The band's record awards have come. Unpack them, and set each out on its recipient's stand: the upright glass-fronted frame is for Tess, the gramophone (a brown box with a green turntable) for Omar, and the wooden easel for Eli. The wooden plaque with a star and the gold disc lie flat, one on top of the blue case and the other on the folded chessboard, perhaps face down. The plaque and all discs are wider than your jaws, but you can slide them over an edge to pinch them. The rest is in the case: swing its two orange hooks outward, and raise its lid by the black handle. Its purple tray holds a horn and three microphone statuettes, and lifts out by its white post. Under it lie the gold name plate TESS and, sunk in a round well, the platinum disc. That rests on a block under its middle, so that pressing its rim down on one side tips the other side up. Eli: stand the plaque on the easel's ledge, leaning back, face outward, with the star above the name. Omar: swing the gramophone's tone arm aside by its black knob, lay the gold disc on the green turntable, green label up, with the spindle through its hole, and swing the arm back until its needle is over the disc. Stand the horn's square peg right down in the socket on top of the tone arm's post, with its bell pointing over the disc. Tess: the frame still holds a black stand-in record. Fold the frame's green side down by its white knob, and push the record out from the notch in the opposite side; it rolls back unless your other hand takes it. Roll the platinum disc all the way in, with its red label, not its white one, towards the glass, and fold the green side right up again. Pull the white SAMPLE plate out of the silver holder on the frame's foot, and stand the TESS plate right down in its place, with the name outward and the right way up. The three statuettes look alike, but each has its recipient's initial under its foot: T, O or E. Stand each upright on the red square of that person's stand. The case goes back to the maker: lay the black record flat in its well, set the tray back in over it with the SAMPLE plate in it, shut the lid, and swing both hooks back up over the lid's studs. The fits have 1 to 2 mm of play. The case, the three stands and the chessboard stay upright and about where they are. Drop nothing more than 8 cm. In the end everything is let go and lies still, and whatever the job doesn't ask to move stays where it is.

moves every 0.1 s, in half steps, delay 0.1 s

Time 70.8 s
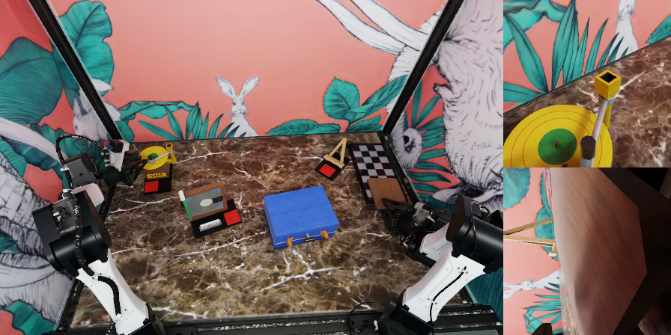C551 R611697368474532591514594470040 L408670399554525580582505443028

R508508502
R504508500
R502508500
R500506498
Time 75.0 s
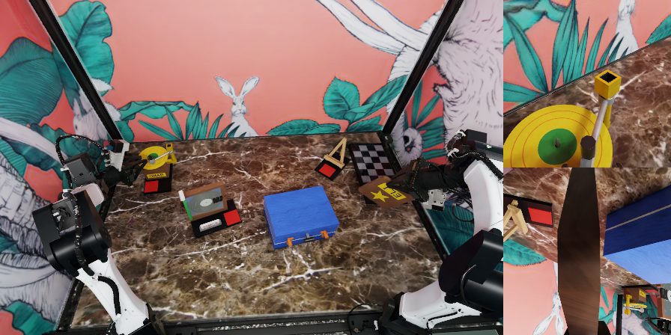C551 R595651358454579540450515415008 L408670399554525580582505443028

R495464522518500507493
R497464524520500505493
R497468522518500505493
R497476516514500503493
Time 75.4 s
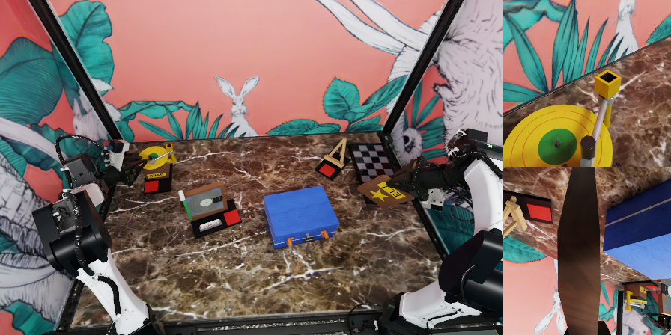C551 R595650359453578542449515415008 L408670399554525580582505443028

R500482510510500500493
R500488506506500500493
R500492502
R500496500
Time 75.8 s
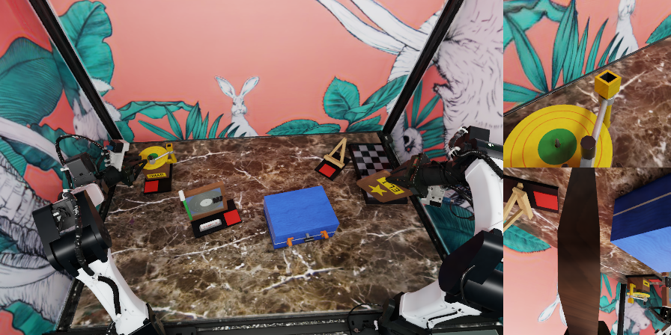C551 R595647361452575545449518416008 L408670399554525580582505443028

hold
hold
hold
hold
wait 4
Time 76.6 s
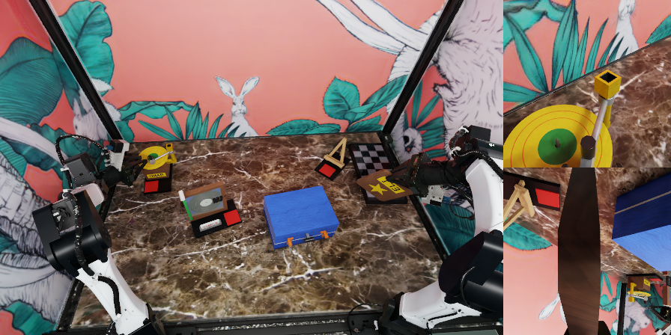C551 R595647361452575546449519416008 L408670399554525580582505443028

hold
R496500504509492488493 L516486495490494490500
R490500510519482477493 L535474490481490477500
R479500513528474467493 L549454480475488469513
R473506513530468463493 L557422477477486469513
R473514513530466461493 L557402473481484467507
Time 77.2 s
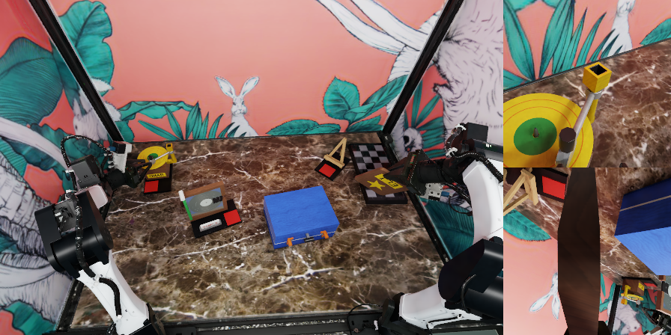C551 R591645362454574549458530414008 L412671396555527579584489446037

R475516515530466459493 L555406468480482465500
R475514517530466457493 L556422464476482463500
R475510521532466457493 L558436465472480461500
R475508523534468458493 L562442463470480459500
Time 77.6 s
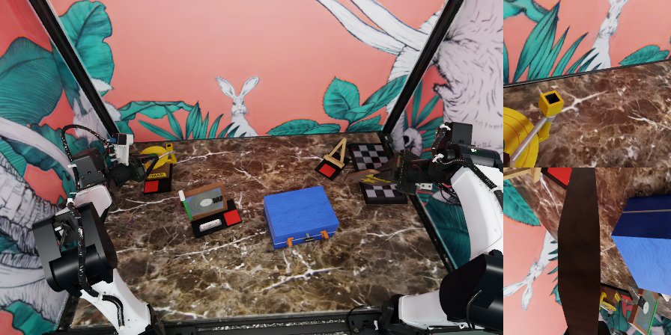C551 R584645362457574551480547414008 L422659392554527580583470453040

R477510523534468458493 L562442463470480457500
R477510523534468458493 L562442461470478457500
R477506525534468458493 L562444461470478455500
R475504527536468458493 L562448459468478454500
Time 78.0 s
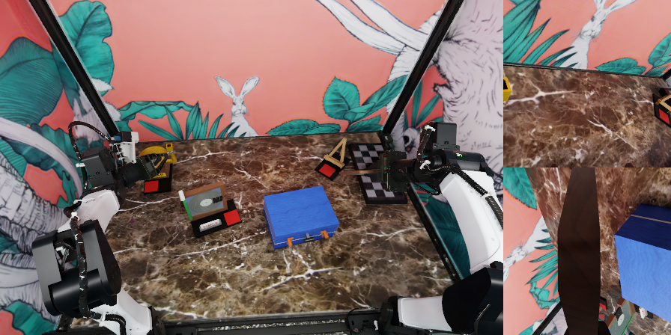C551 R578645363460573555503561421008 L434653386554528579577447466040

R475504527536468458493 L560448461468476454500
R475504527538470458493 L558452461468476454500
R475502529538470458493 L560454459468476454500
R473500527538470460493 L560454459470476457500
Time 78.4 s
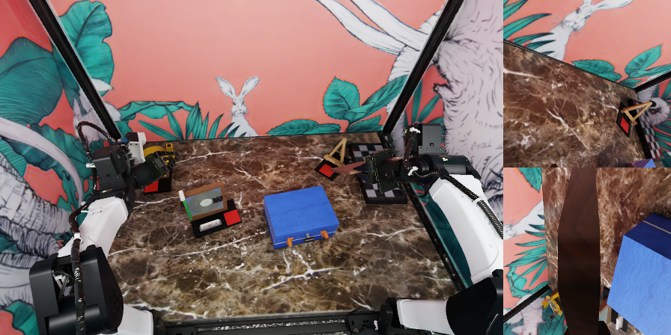C551 R571645364461571558527569433008 L446646379554529579566427481040

R473498527538470460493 L558454459470478459500
R473500527540472460493 L556452461474478459500
R473498529540474460493 L554452460476478461500
R475496531542474460493 L541442480489482469500
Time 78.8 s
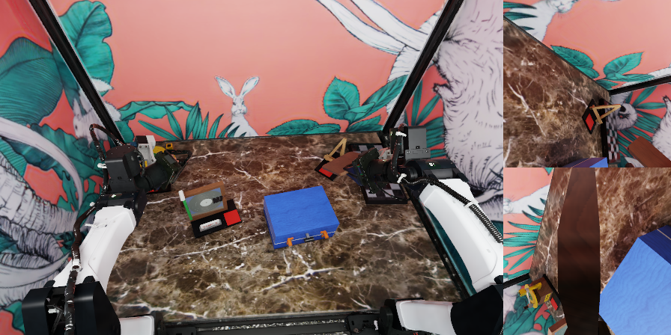C551 R564646365461569562547572449008 L457639373555529578550414496040

R476490535544474458493 L528428499503486478500
R474490535546474458493 L508450506505490488500
R472488535546474458493 L498462506506492496500
R470490535546476458493 L494468506508494500500
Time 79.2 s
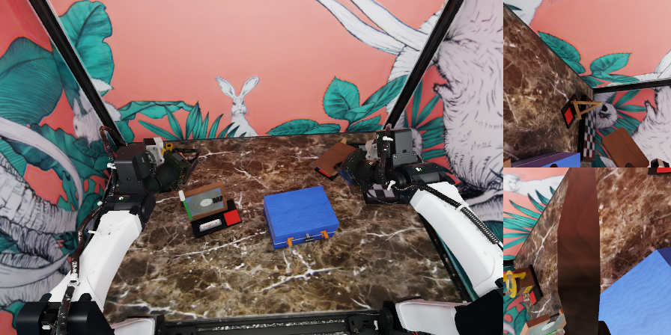C551 R558646367462565566565569470008 L464636371555528578541409503040

R470488537548476458493 L496470504508496500500
R468492537548476458493 L496470504508496500500
R468496539546478458493 L496468504508496500500
R466496539546478458493 L496468504508496500500
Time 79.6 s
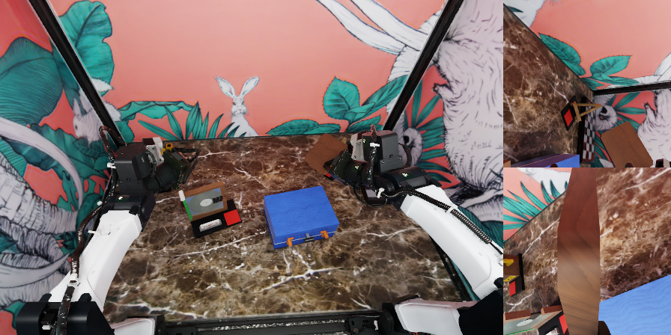C551 R552646368461559571579560493008 L464636371555528579541409504040

R464494540548478458493 L496470504508496500500
R464498540548480458493 L496472502508496500500
R464500540546480458493 L496480500506498500500
R462500540548482460493 L498484500
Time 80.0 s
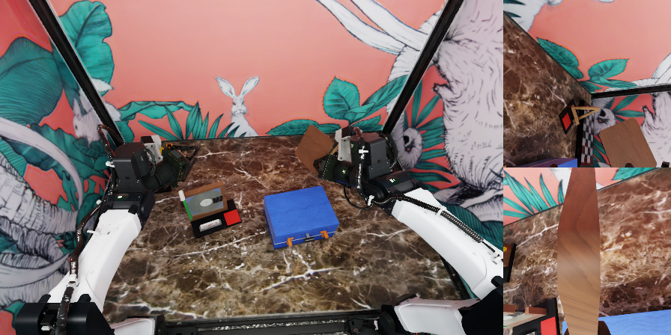C551 R545645370460552575588545515008 L463634372554527580541409503040

R462496540548482460493 L500484498
R460494538550484460493 L502488498
R458492538550484460493 L500492496
R458490536552484462493 L500494498
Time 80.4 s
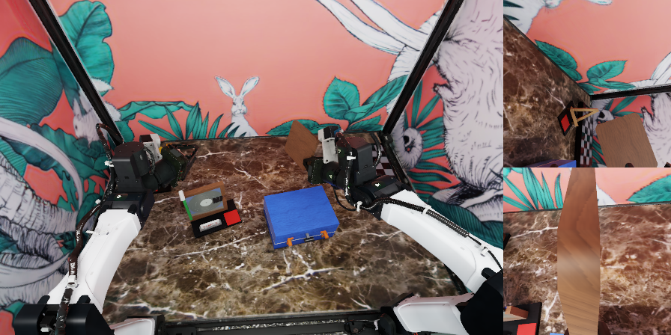C551 R538645372458545579591525534008 L463633372553526580541409502040

R458492536552486462493
R458490534552488462493
R456490534554488462493
R454488534554490464493
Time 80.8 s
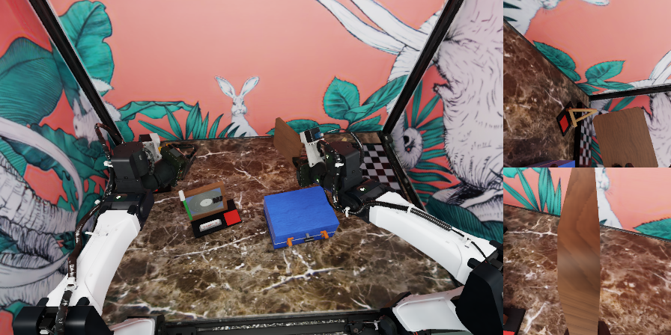C551 R530645375455536582588502548008 L463632372553525581541409502040

R454488532554490464493
R455488530556492464493
R455486528556492466493
R455484528556494466493
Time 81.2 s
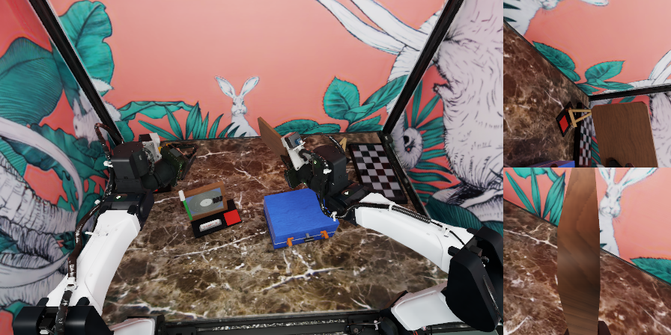C551 R523644377452526583581476554008 L463632372553525581541409501040

R453480528557496469493
R451472528559496471493
R449464528561498473493
R451462528561500473493
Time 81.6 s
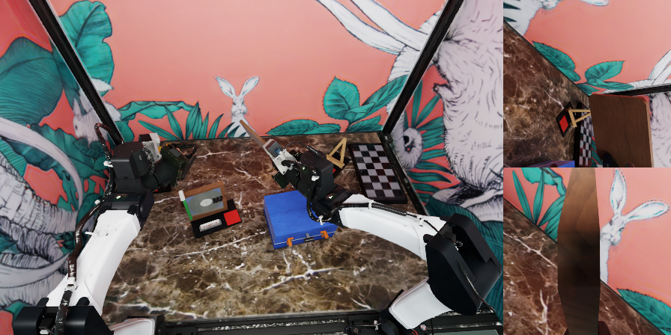C551 R514645380448516584570451552008 L463632372553525581541409501040

R449460526563502475493
R449454526563502477493
R449454524563504477493
R447456524563506477493
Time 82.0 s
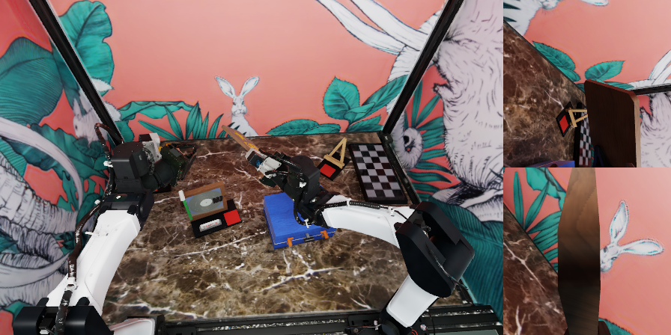C551 R505645383445505583557430542008 L463632372553525581541409501040

R445462524563508477493
R445470522559508479493
R453476520553510482493
R463478518547510488493
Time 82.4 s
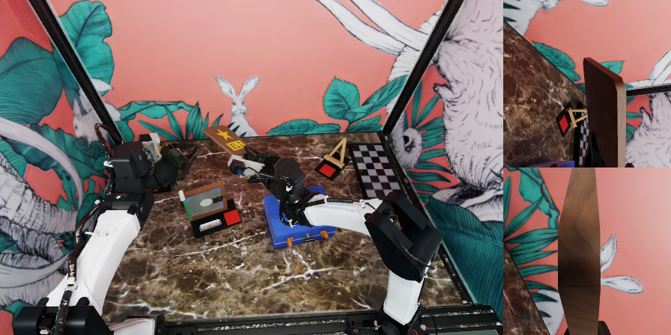C551 R495643386442493582544414524008 L463632372553525581541409501040

R479476515536510494493
R485478511528510497493
R488484509522508499493
R484490509520508501493
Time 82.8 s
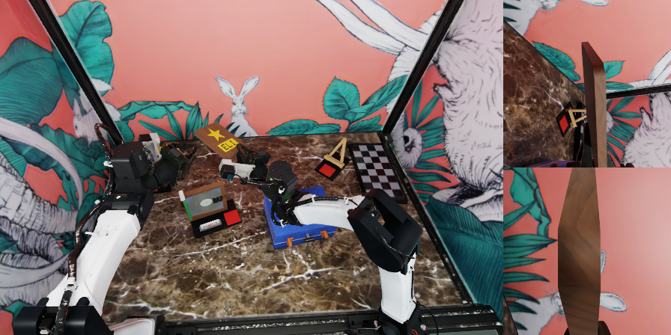C551 R491642388442487580538408512008 L463632372553525581541409501040

R484498509516508499493
R484504509514508499493
R486504509514506499493
R487502511514506501493
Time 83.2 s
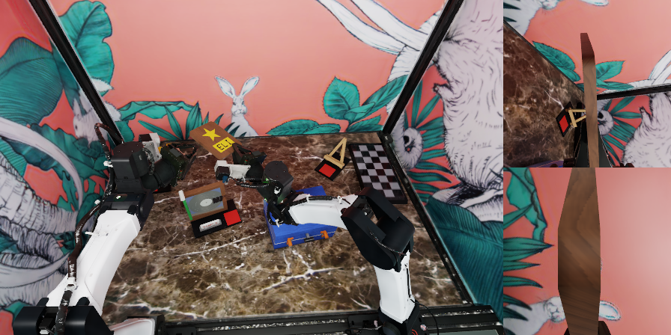C551 R488642388441484579534406507008 L463632372553525581541409501040

R494502510512506503493
R496498508510506504493
R498496504508506506493
R500494504508506506493
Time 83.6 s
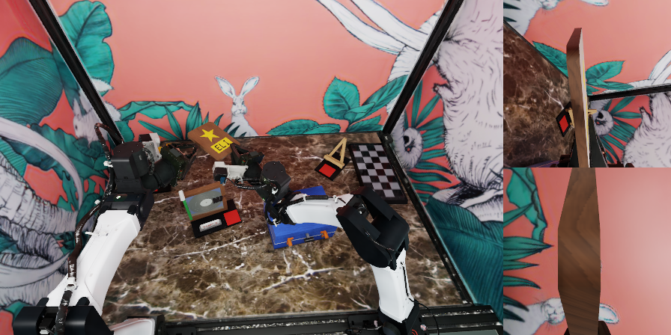C551 R486643389441484579532405505008 L463632372553525581541409501040

R500496504506506506493
R500498504506506506493
R502498504506506506493
R502496504504504504493
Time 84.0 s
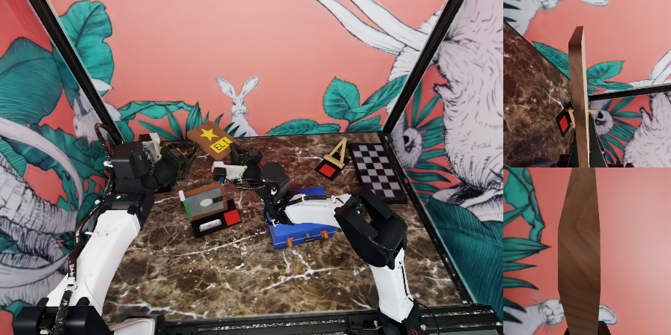C551 R486643389442482579533406503008 L463632372553525581541409501040

R504494502
R504492502
R502494500
hold
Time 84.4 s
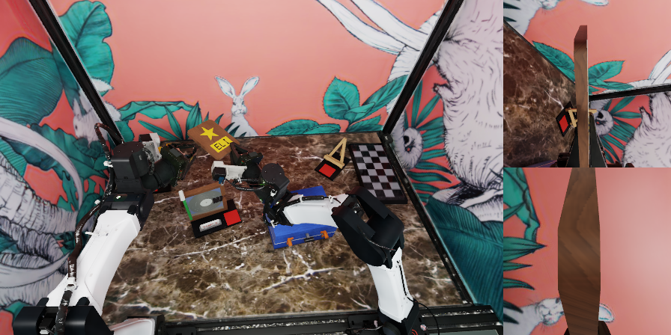C551 R486643390444480580535406501008 L463632372553525581541409501040

hold
hold
L503506518
L506508534
L508508536
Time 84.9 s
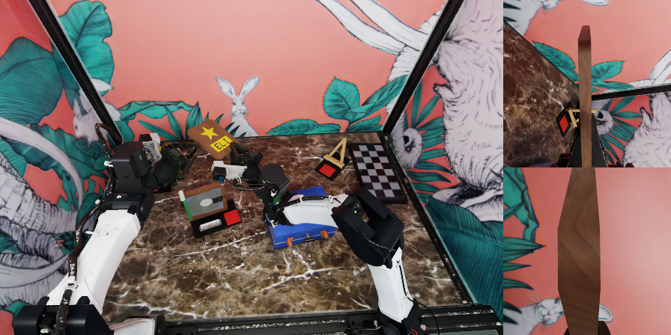C551 R486642390444480580535406501008 L463633373553526581541409502040

L512498535
L513486529506498498500
L509480526508496498500
L507484526506496500500
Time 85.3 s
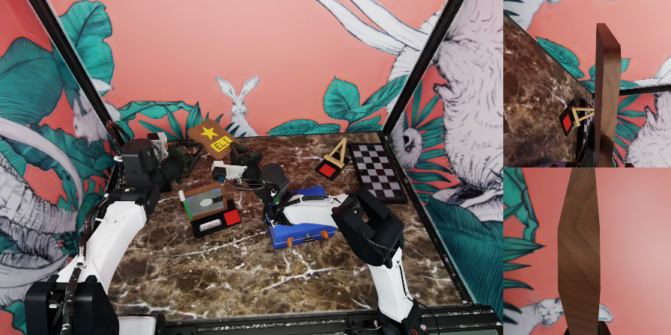C551 R486642390444480580535406501008 L466636377555527579541409503040

L505486524506494500500
L505486524506496500500
L505488524504496500500
L501488522504494500500
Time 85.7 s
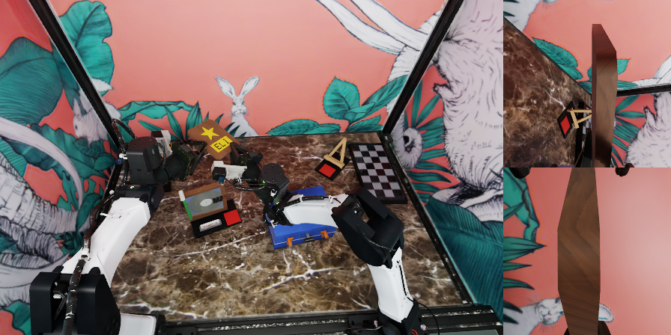C551 R486643390444480580535406501008 L467637379556527579541409502040

L501486518504494500500
L501488514
L499488514
L497488514
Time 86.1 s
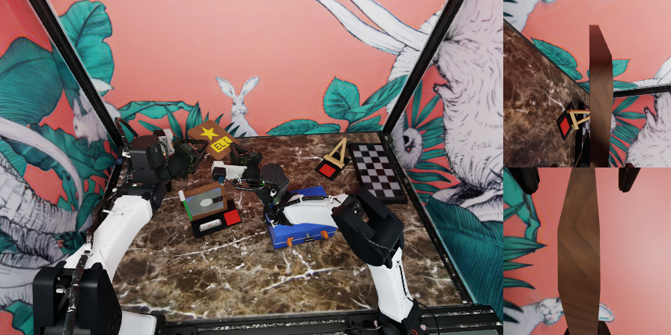C551 R486643390444480580534406501008 L468637380556526579541409502040

L495488512
L496486510
L496486510
L496486510
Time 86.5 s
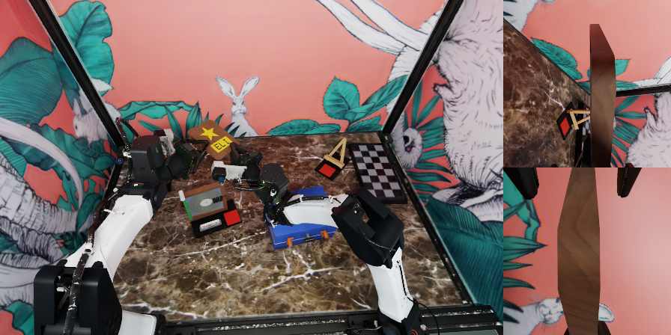C551 R486643390444480580534406501008 L469637381556526579541409502040

L496488510
L498492506
hold
hold
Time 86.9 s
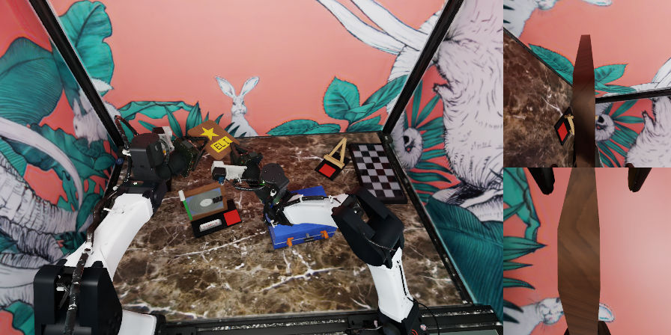C551 R486643390444480580534406501008 L468635382554525580541409501040

hold
hold
L500500500498502500460
L500502500498502500460
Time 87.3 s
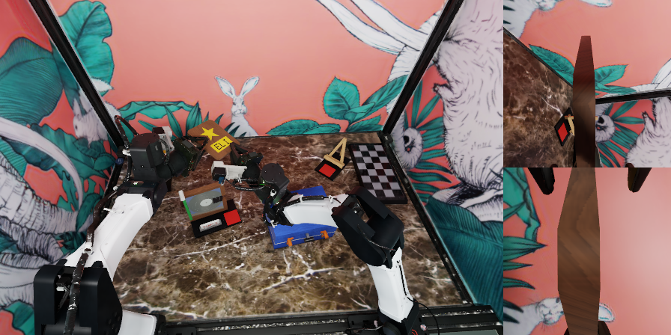C551 R486643390444480580534406501008 L468635382554525580540409501029

L500502500498502500483
L500500498500500500494
L500500498500502500494
L500500498500500500494
R500500500500500500514
R500500500500500500511
